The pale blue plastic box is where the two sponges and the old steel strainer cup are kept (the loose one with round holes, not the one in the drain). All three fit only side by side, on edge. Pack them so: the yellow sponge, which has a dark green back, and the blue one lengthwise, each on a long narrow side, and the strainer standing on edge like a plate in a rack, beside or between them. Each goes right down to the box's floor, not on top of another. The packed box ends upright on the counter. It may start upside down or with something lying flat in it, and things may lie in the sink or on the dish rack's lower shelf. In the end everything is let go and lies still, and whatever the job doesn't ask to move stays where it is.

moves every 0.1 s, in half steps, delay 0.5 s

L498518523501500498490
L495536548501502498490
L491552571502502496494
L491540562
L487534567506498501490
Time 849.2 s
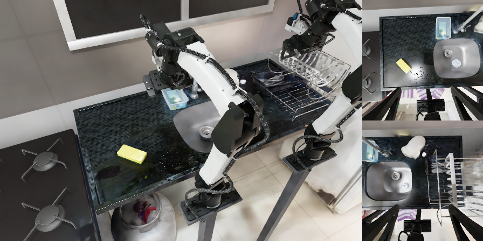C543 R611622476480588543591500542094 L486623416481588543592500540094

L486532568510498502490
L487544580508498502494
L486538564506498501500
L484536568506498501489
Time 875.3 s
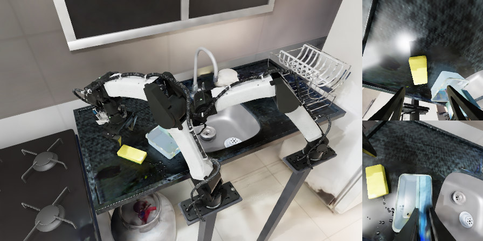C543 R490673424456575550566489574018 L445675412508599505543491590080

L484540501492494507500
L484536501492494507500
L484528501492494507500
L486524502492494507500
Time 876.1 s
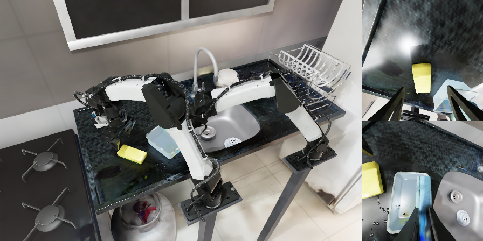C543 R492675425459575552567486573018 L443680411503600503542496591080

L491508500496496505500
L494504499
L498502499
hold
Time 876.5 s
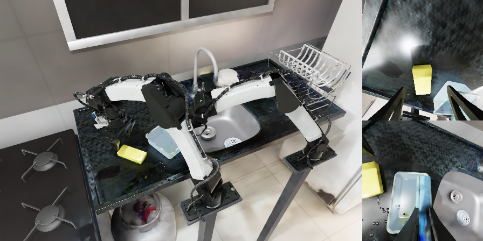C543 R492675425459575552567486573018 L442682412502600502541497591080

hold
hold
hold
R484508501501500503500 L507520494503504499500
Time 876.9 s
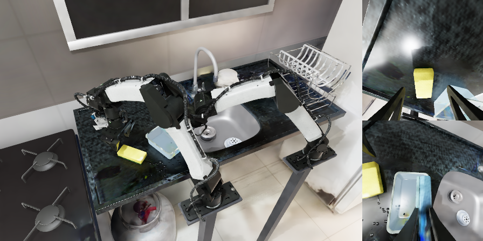C543 R492675425459575552567486573018 L441683412500600499539500592080

R470518504503500504500 L511538490504506497500
R465536504 L509546491503506499500
R463550503 L496534500505506503500
R470550504 L486520507508506506500
R472542503502500505500 L486520507506506505500
R474534503503500508500 L489522504505504503500
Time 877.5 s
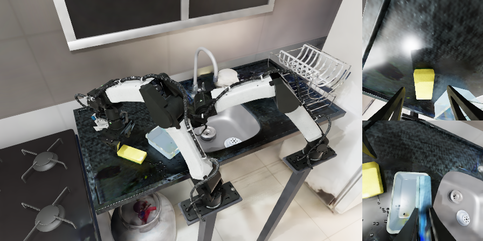C543 R492675425459575552567486573018 L442686411501600498539501592080

R479534503503500508500 L492524503504504500500
R482540505502500505500 L495522502
R487540505 L496514500
R489538504 L496506500504504500500
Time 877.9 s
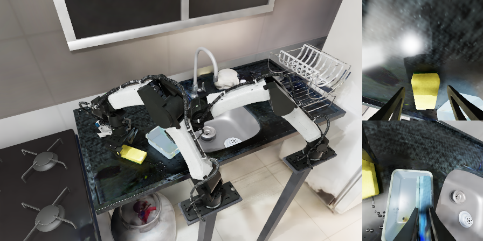C543 R490681425460576552566484573018 L443692410502600498540501592080

R492538503 L496500500504504500500
R496540503
R494532504
R490524502
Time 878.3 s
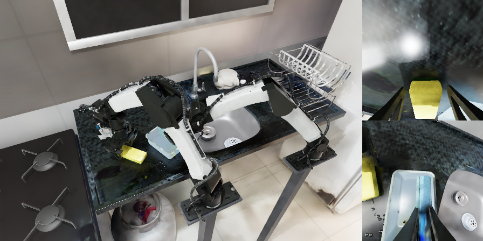C543 R489683425459575552567486573018 L443696410501600498540501592080

R486514502502498505500
R486510502502498505500
R486510502
R488510501
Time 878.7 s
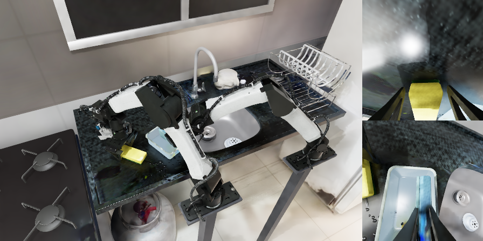C543 R490686425460575552567485573018 L443696410501600499540501592080

R490510502
R495512502
R497512501
R500512500
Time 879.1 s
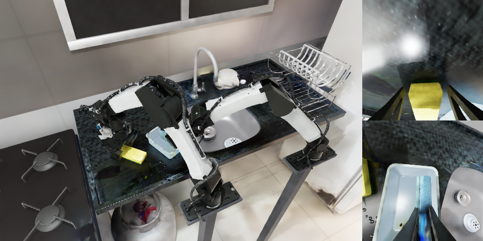C543 R490687425459575552566485573018 L443696410501600499542501591080

R502510501
R502504501
hold
hold
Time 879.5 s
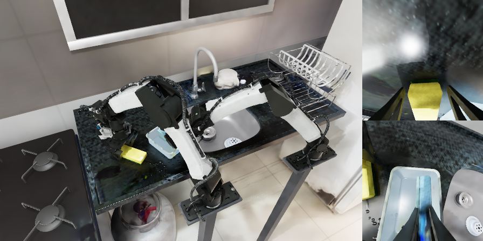C543 R489687425457574552566487574018 L443696411501600500543500590080

R508504506501502498500 L500500500500500500460
R515506511502504496500 L500500500500500500460
R515504511502504496517 L500500500500500500474
R514502509500502496517 L500500500500500500493
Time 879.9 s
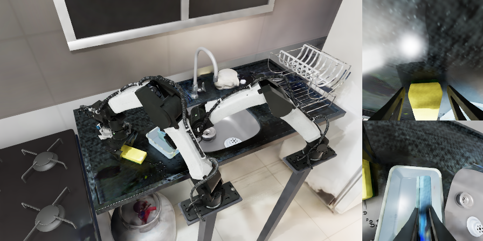C543 R488688425457574552566486574018 L443696410501600500542500591080

R512500508499502497510 L500500500500500500495
R508498506 L500500500500500500495
R507462508 L500464500502498501495
R506424507 L502428501504498500505
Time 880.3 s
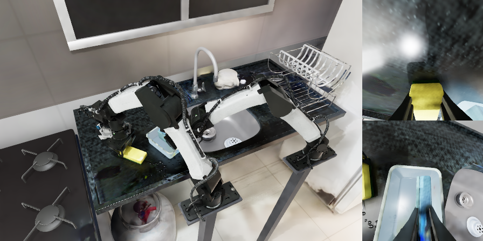C543 R489689425457573553566486573021 L443696410501600500542500591042

R501414494487498509500 L511424501519500493500
R493406481475494521500 L519420502534504489500
R490408469463490531507 L530426503545506484500
R489410457455488539507 L542440504550510479500
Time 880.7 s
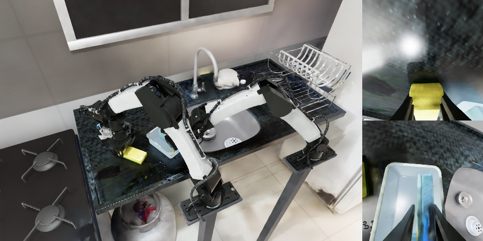C543 R490690425458574553566485573034 L443696410501600500542500591040

R477410450450488545507 L555454506551514475500
R471412444449486549500 L559460510552516474500
R465412442448486551505 L558454514554516474500
R465410442448486551500 L554448516558516476500
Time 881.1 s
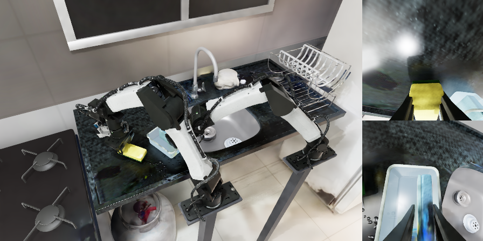C543 R491687425458576551566486574036 L443690410504599509541490591040

R464402441447486552505 L554444516558516476500
R464398441446484554500 L555444515559514477500
R464394441446484554505 L558442514559514477500
R465392442446484554500 L558444514558514476500
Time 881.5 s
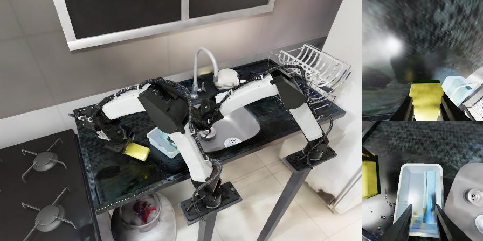C543 R492683420448578535563507578044 L448688408516594531541465584040

R467396452456486546500 L547450513544512481500
R463406461466488539500 L537460515531508486500
R458414467475490535500 L530472512519506487500
R460424472479490530500 L526478510512504488500
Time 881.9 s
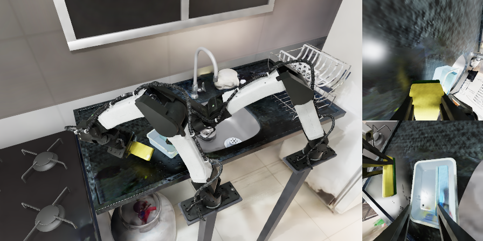C543 R491681414436575517557531576050 L453685408528581552539441571040

R463434476481490526500 L523482507508502488500
R464442479483492523500 L520484505506502487500
R461448480484492521500 L518486504505500489500
R459454479484492519500 L512490503502500492500
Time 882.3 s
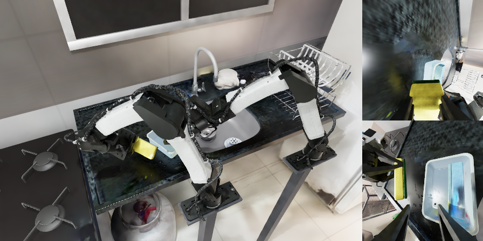C543 R488678410427568505550549571052 L456681409534569564539428557040

R460456481486492520500 L505496503
R466456482487492518500
R470454484487492518500
R473452483488492516500
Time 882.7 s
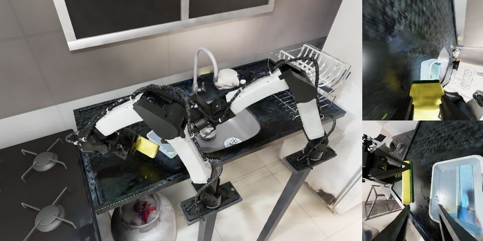C543 R486675409423564502547554570052 L458679410537565566538425554040

R475454484488492516500
R474454485489492515500
R477458487491494514500
R484470492495496511500 L496500500
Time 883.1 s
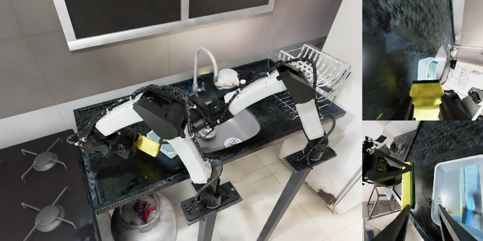C543 R485676408422563500546556569052 L460678410538564567536423553040

R494488495497498505500 L496500500
L496500500
L496500500
L496500500
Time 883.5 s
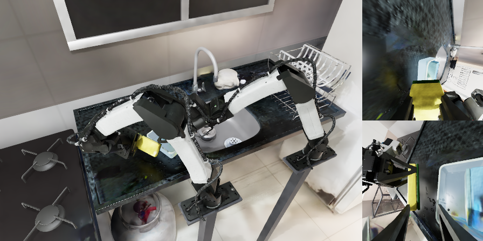C543 R483673407420560497542560568052 L460678410539564567535423553040

hold
hold
hold
hold
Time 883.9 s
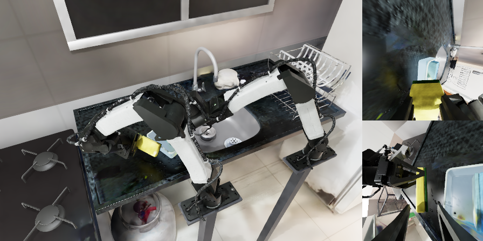C543 R481670406418557495539563567052 L460678410538564567536423553040

R482510500
R461520497501500503500
R444528498503500504500
R440534496503498504500
R455524497
R469510496
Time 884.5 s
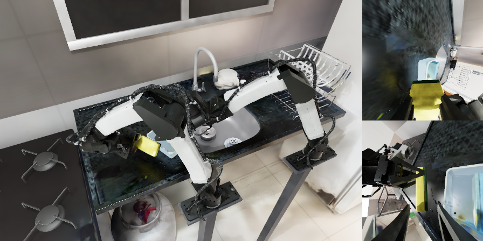C543 R481670406418557495539563567052 L459678410538564567536423553040

R484498497503498504462
R488492497503498504462
R493496497503500504479
R496502500
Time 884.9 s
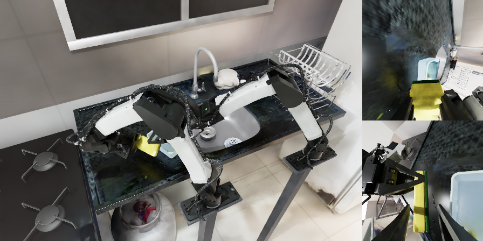C543 R473675406417556495539563567052 L459678410538564567535423553040

R496502500 L500502500499500502537
R496502500 L500502500499500502537
R496502500504500500506 L500502500499500502521
hold
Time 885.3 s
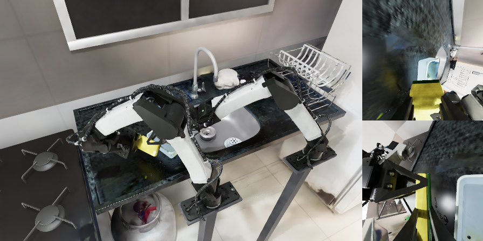C543 R471675406417555493537564567018 L459678410538564567535423553040

R497496501 L488482479
L477464459
L476458456
R512492512511506490500 L490472464
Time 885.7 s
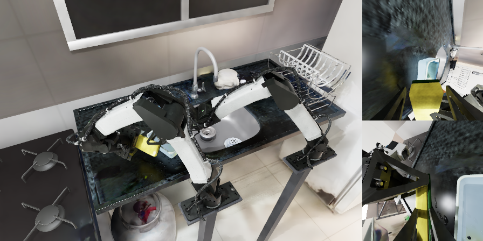C543 R470676406417555493537564567018 L459678410538564567535423553075

R523486522521512479500 L513490482501506494500
R537484529530516470500 L519500491500508491500
R550484530535518463500 L515500496501506494500
R561488531537520458500 L512500497500506496500
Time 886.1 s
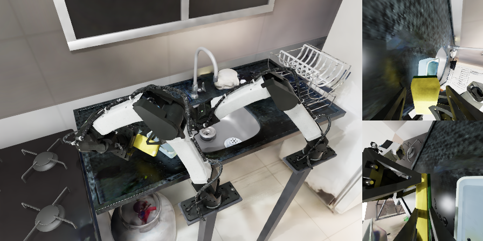C543 R470676406417555494537563568018 L456675408536565567536424554075

R565482535538522456500 L510498498
R566478538538522456500 L508498497
R568484538538522456500 L505498498
R564504532529516461500
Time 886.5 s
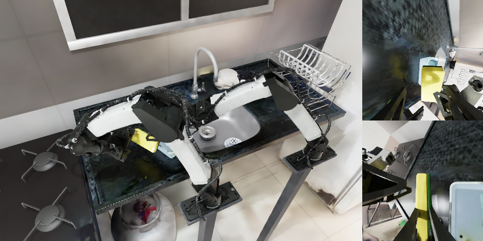C543 R470673410420559505544554571018 L455673404536564567536424554075

R559534525521512464500
R551558519515508467500
R542558513511508472500
R536554508509506476500
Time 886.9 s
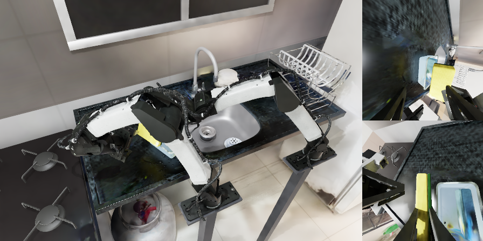C543 R474667413430567523557535574018 L456673404538564567536423553075

R532550506507504479500
R531546504507504481500
R531546504507504481500
R531546504507504481500
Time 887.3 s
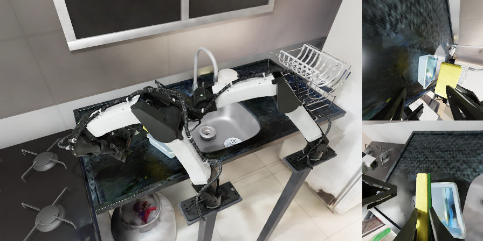C543 R478666416437570533564522573018 L456673404539564567536423553075

R530546501505502480500
R530542501504502482500
R530540501504502482500
R530538501503502484500
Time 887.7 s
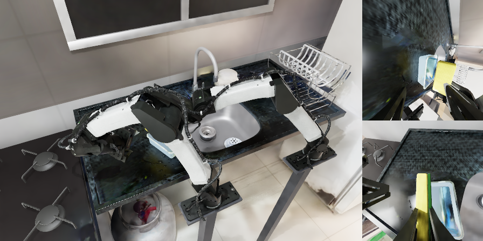C543 R479668417440571536566518573018 L456673404539564567536423553075

R529536498503502484500
R529536498501502483500
R521524499501502487500
R513516501501502494500
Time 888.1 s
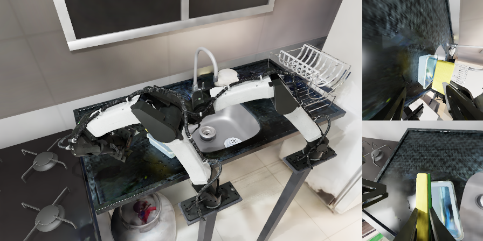C543 R479669418441571538567517573018 L456673404539564567536423553075

R507510503
R504506502
hold
R496494500
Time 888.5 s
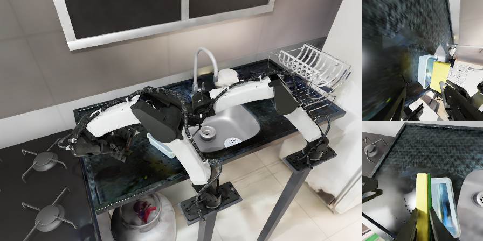C543 R482672417445574539567513573018 L456673404539564567536423553075

R496494500
R496494500
R496494500
R496494500
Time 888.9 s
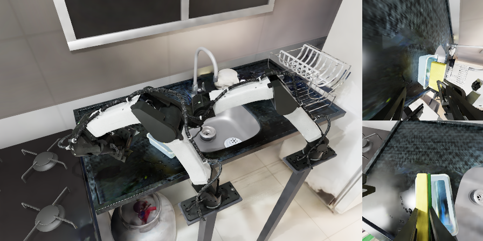C543 R483675418447575539568510573018 L456673404539564567536423553075

R496494500
R496494500
R497494501
R498508499
R498522499
R495544497
R488560497
R485562495
R486562493
R492540494499498502517
R492520494500498504517
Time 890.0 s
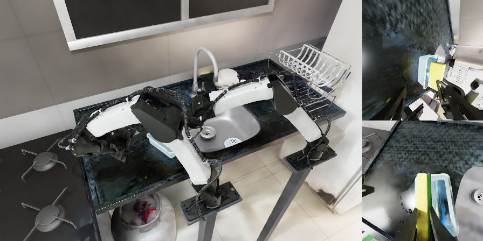C543 R484676418447575539568510572018 L456673404539564567536423553075

R494506495499498506510
R495506496
R504474495
R511438496
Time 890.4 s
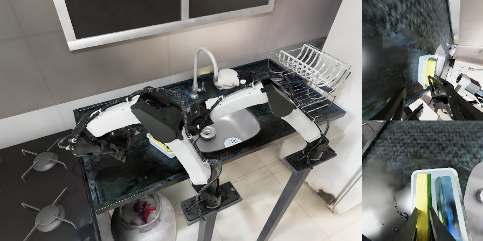C543 R483685417449576539569509572021 L456673404539564567536423553075

R534430512504490491500
R557422529507482479500
R550422526506482483500
R564430534507476477508
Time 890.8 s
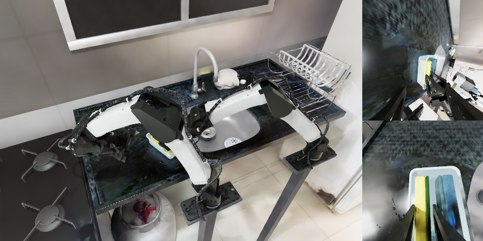C543 R483687417448576540569510572034 L456673404539564567536423553075

R574448541507472470508
R566466529505474471505
R571474529503470470505
R577480529501466470500
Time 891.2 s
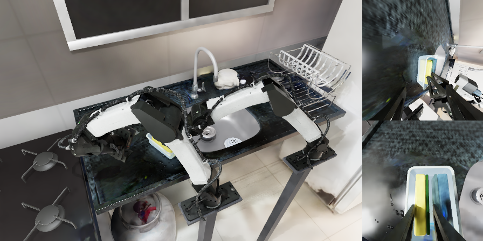C543 R486684418451577540567504574034 L456673404539564567536423553075

R571480522499470473500
R570484526498470477500
R570492526495468478500
R571500522494466480500
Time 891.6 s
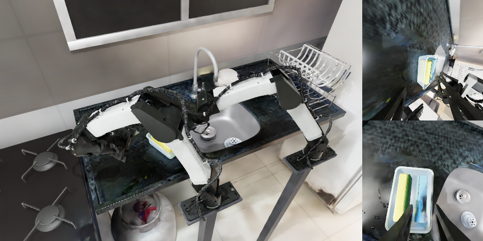C543 R493679425457581541561493579043 L456673404539564567536423553075

R570504526493466481508
R566506524492466483508
R560508523491464487505
R555510524490464489505
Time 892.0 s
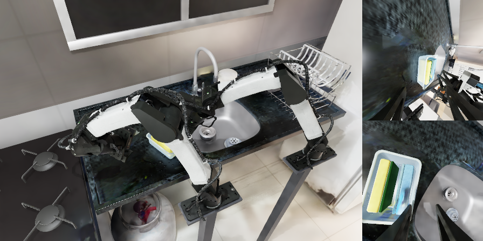C543 R503681431465585539551483584046 L456673404539564567536423553075

R554510525492464489505
R553510525491464491500
R553510525491462491505
R553512525491462491505
